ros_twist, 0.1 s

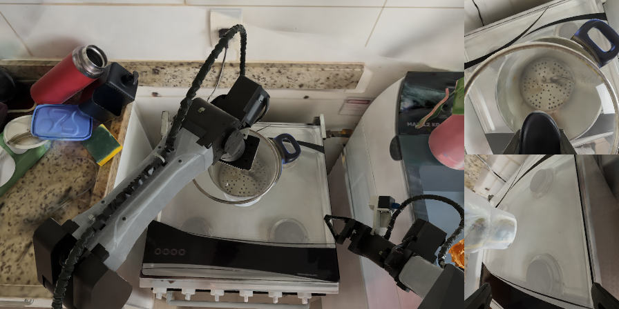R 263 -251 20, 66 53 -53, 0 -71 -71, 93. L 364 5 187, 36 -11 -92, -32 -95 -1, 33. Camera 35 -4 779, 48 2 -88, 3 -100 -1

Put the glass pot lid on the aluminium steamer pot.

right_twist: {linear: {x: 0.000, y: 0.000, z: 0.000}, angular: {x: 0.00, y: 0.00, z: 0.00}}
right_gripper: {position: 0.093}
left_twist: {linear: {x: 0.008, y: -0.013, z: -0.043}, angular: {x: 0.01, y: 0.04, z: -0.02}}
left_gripper: {position: 0.023}
